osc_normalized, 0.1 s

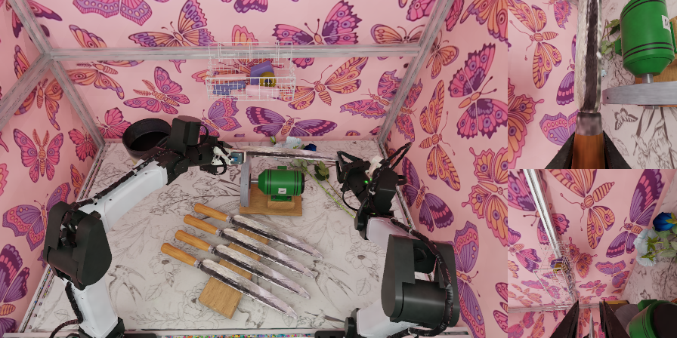R 448 -304 238, 95 30 -5, -6 2 -100, 23. L 471 19 241, 58 -62 -53, -65 5 -76, 25. Camera -119 -51 882, 63 0 -77, -1 -100 -1

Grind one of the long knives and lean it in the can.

[0.000, 0.000, 0.000, 0.001, 0.007, 0.000, 1.00, 0.000, 0.000, 0.000, -0.006, 0.001, 0.001, 1.00]
